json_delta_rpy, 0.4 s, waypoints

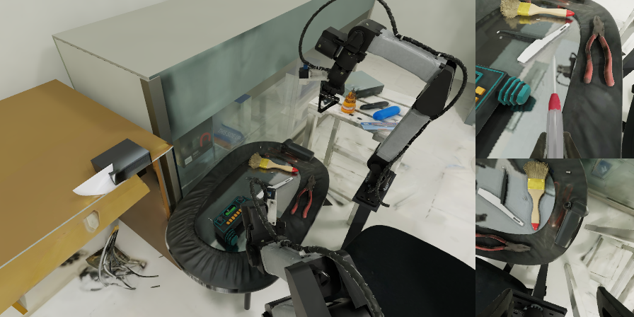R 247 -284 271, 26 12 -96, 40 -92 0, 72. L 191 86 80, 29 -77 -57, -92 -39 6, 15. Camera -56 551 795, 46 -58 -67, -79 -61 0

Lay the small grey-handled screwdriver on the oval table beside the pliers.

{"right": {"rotation": {"roll": 0.0, "pitch": -0.1, "yaw": 0.0}}, "left": {"position": {"x": 0.8, "y": -19.1, "z": -29.1}, "rotation": {"roll": -3.2, "pitch": -4.5, "yaw": -4.9}, "grip": 0.00}}
